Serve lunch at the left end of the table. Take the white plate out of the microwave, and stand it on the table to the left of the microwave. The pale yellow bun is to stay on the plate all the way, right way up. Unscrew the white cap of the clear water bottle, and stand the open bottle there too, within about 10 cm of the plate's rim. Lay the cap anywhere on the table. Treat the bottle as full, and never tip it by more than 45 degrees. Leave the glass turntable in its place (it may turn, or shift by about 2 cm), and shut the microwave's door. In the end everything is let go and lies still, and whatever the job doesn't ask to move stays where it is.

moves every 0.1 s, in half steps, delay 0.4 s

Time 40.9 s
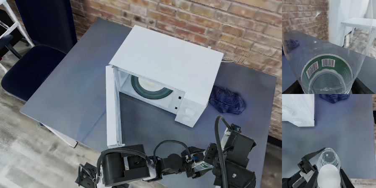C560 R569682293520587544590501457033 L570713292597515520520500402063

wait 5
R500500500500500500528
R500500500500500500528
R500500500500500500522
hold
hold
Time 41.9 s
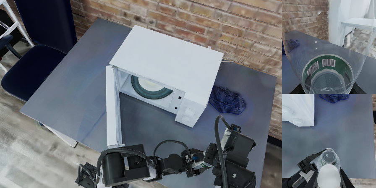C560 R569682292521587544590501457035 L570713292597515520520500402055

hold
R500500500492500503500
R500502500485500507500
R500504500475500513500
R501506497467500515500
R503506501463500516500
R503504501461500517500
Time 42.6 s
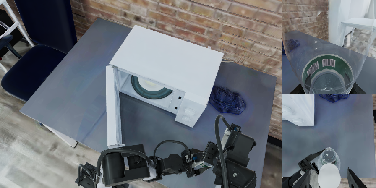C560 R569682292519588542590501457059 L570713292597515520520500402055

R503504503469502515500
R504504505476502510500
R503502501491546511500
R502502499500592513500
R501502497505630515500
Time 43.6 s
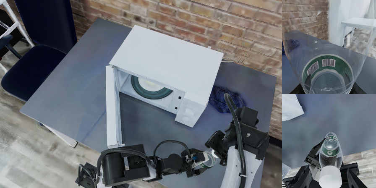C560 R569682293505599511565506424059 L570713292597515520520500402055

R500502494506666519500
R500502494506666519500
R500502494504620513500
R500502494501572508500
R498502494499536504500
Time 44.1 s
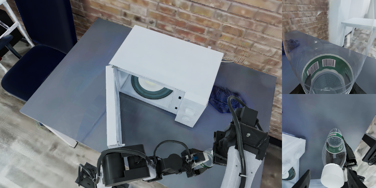C560 R569682293505599511473512405059 L570713292597515520520500402055

R500502494499518503500
R500502494498508501500
R500502494
R500502494
R500502494
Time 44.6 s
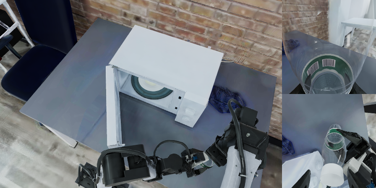C560 R568682293505599511423511437059 L570713292597515520520500402055

R500502494
R500502494
R501502496
R501502496
R501502496
R501502496
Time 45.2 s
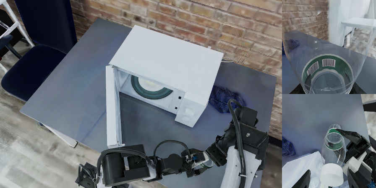C560 R568682293505599511422510439059 L570713292597515520520500402055

R501502496
R501502496
R501502496
R501502496
R501502496
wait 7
R498500501500500500460
R498500501500500500460
R500500500500500500461
R501500504502500499466
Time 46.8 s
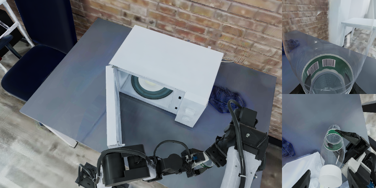C560 R568682293505599510422510439059 L570713292597515520520500402055

R501500504502500499466
R501500502500500500466
hold
hold
R501500504
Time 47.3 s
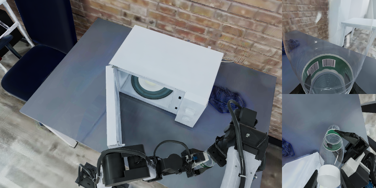C560 R568682292505599509422510438034 L570713292597515520520500402055

R501500504
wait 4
R501500502498454494490 L500500500
R501500502497408491490 L500502500
R503500501493366485490
R506500498491338478490 L503504495
R509500497491322473490 L503504489498508501490
R513500496490316470490 L504504486498508501490
R515500495490310470490 L504504486496508501490
R518500498492306469490 L504506486494508500490
R519500500494302468490 L504504486493508498490
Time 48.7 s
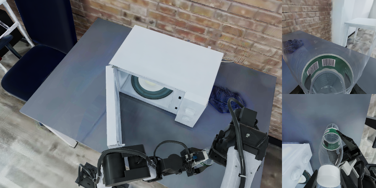C560 R566682293501599511460511409034 L570713294596515524524501403055

R518498503494298468490 L503506484491510499490
R516498505494294468490 L503506484489510499490
R515498506494292470490 L503502484491508497490
R515498508492296471490 L503496491494506496490
R513498508493302473490 L502496493494506496490
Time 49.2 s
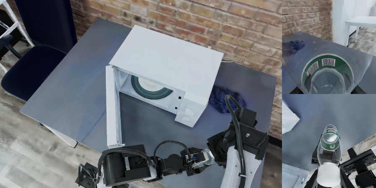C560 R566683291500600509550508414033 L570714294596515525524505403055

R513498508494308475490 L502496493495504497490
R511498509494312477490 L502496493497504497490
R509498509494318477490 L501494496
R508498510495322478490 L501494497
R508498510493326479490 L501494497
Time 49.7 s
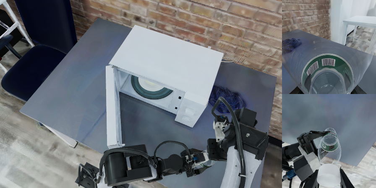C560 R567683291502600508600498506033 L570715293596517522522502402055

R507498508493328479490 L501496497
R505488509498376482490
R504480507504422486490
R504474507507460489490
R504470505510480492490
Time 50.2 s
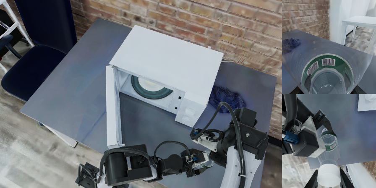C560 R568683291503600508541492591033 L571715292596516521521502402055

R504466505514490491490
R504464505514494491490
R503464503514496491490
R504470505513496494490 L499504498
R499476504511496496490 L499504498
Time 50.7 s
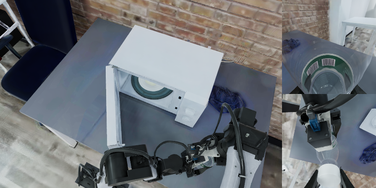C560 R568681292504600509501491600033 L571715292597515521521501402055

R497480505510496499490 L499504498
R498482507508496499490 L499504498
R498484507508498499490 L499504498
R498484507508498499490 L499504498
R498486507508498499490 L499504498
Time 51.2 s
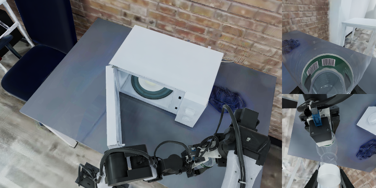C560 R569678291507599512499488599033 L571715292597515521521500402055

R498486507508498499490
R498486507508498499490
R497486505508498499490
R497486505508498499490
R497486505508498499490
R498486507508498499490
R498486507508498499490
R498488507506498500490
R500488506506498500490
R500488506506498500490
R500488506506498500490
R498490507506498500490
R498490507506498498490
R500490506506498500490
R500490506
R498490507506498500490
R498490507506498500490
R500490506
R500490506
R505484503508498497490
R513480500509500497490
R527478491512508498490
R537476484512518498490
R542480480511528501490
R544486479509536503490
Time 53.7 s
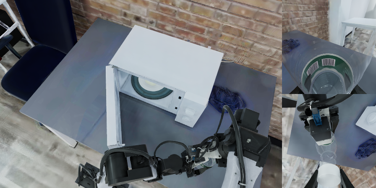C560 R569677291508599514499486599033 L571715292597515520521500402055

R545494477508544506490 L492498501
R542498475508548506490 L487494500
R542502475508550506490 L469484496499500503490
R542506475506552506490 L458468493
R540512474505554509490 L444442491501498496490
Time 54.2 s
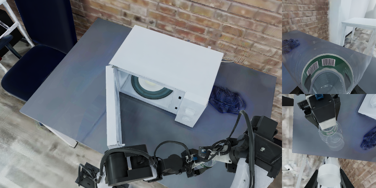C560 R577676286512598515515484598033 L571715292597515520521500402055

R539520477503554509490 L438430491502498493490
R532538481502554512490 L437424494501496496490
R523556486501554515490 L442416498500496494490
R512568492499552517490 L458402508501494491490
R504568494501550516490 L467396515503492491490
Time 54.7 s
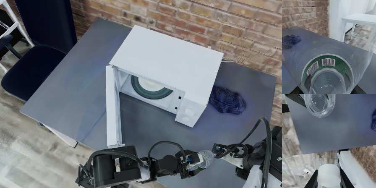C560 R587676280515598514545481587033 L563714290596521520520500402055

R499560496501542515490 L479404518503492491490
R496556495502540512490 L494384521503492484490
R497554497502538512490 L502370525505492484490
R494554496502540512490 L501364527503492484490
R495538497501530510490 L501386521504492482490
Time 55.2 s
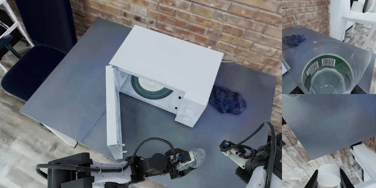C560 R591686278513599510570484569033 L551703289594526521522500402055

R495540497501530510490 L500386519504494482490
R496546499503532508490 L494390521503492489490
R495556497501536510490 L493372523504492486490
R492542496501530510490 L496380518504494482490
R494542496501530510490 L494382519505494484490
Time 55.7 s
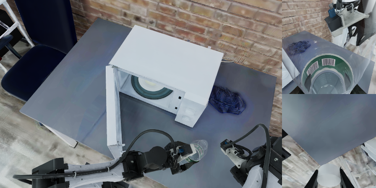C560 R591695277510599507584488553033 L550688292594524524525500403055

R495548497501532510490 L490388520503492489490
R492558496500536513490 L490372520504492486490
R493546498499528511490 L491386516505494484490
R493554498498532513490 L483390518506492485490
R496564499498538513490 L476392523503490491490
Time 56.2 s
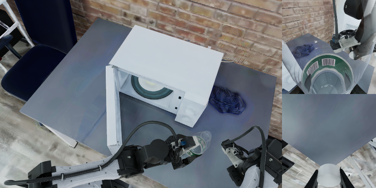C560 R591703277509599506592490538033 L550675296593525528528500404055

R492566496496536514490 L477388525504490486490
R490574495495544516490 L466390532505486484490
R492582496496550514490 L453410537504482488490
R490592495495554516490 L439424544505478490490
R487588492495552516490 L432426544506476487490
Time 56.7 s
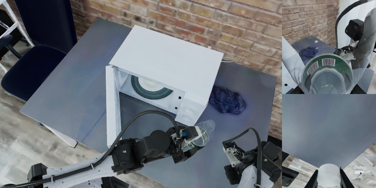C560 R591712277507600504598492521033 L548660299592525531532500405055

R489564491496540514490 L445438531506482487490
R489556493496532512490 L452446527506484487490
R490554495497526509490 L458452525505484490490
R488556496497522509490 L459456522505486490490
R487544492497518509490 L465454516505488490490
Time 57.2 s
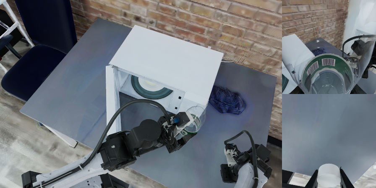C560 R591726277503600501600497494033 L540651307588524541543500409055

R487538494499512509490 L470454512505490490490
R490534495498508507490 L475458508505492490490
R487536494499506509490 L477456508505492490490
R487534494499506509490 L477456506505494490490
R487532494499506509490 L478456505505494490490
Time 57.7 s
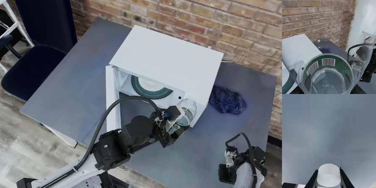C560 R591734277502600499598498481033 L534650311585523548549500413055

R490530495498506507490 L482456502505494490490
R487530494498504507490 L483456499505496490490
R487526494499504509490 L485456499505496490490
R487522494499504509490 L485456499505496490490
R490518495498504507490 L485456499505496490490
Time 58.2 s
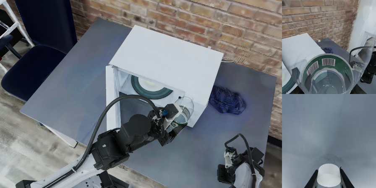C560 R591737277502600499598498479033 L533650313584523550551500414055

R490516495498502507490 L485456499505496490490
R490516495498502507490 L485456499507496489490
R490516495498502507490 L485456499507496489490
R490516495498502507490 L485462499506496492490
R490516495498502507490 L490470501504496492490
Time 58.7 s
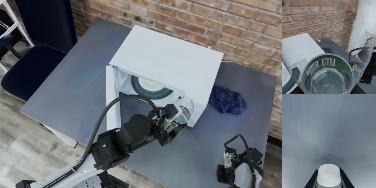C560 R591739277501600499598499478033 L533650313583524550551500414055

R490516495500502506490 L490472501504496494490
R491512497500502506490 L490474501504496494490
R493508498 L491474503504496494490
R494506500 L490474501503496495490
R494504500 L490474501503496495490
